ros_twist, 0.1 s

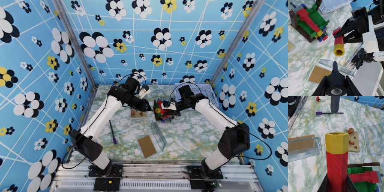R 308 -64 211, 3 75 -66, 97 13 19, 26. L 277 49 294, 9 -67 -73, -53 -65 54, 28. Camera -124 65 896, 64 1 -77, 1 -100 0

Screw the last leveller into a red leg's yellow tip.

right_twist: {linear: {x: 0.000, y: 0.000, z: 0.000}, angular: {x: 0.00, y: 0.00, z: 0.00}}
right_gripper: {position: 0.000}
left_twist: {linear: {x: -0.006, y: 0.002, z: -0.002}, angular: {x: -0.02, y: 0.03, z: 0.00}}
left_gripper: {position: 0.000}
